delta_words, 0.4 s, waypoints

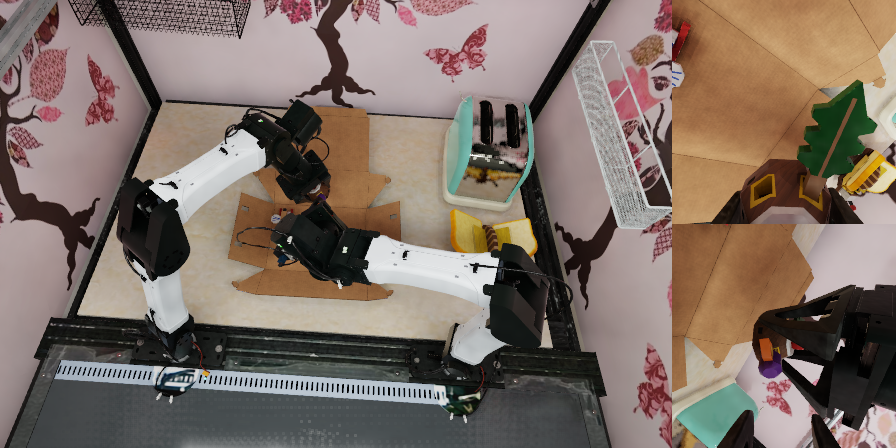R -15 696 436, -4 45 89, -59 -74 34, 35. L -28 743 512, 40 91 12, 77 -41 49, 48. Camera 915, 2 87 50, 100 -2 0

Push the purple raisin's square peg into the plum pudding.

R left 1 down 8 away 2 tipright 1 open 1 L right 0 close 7
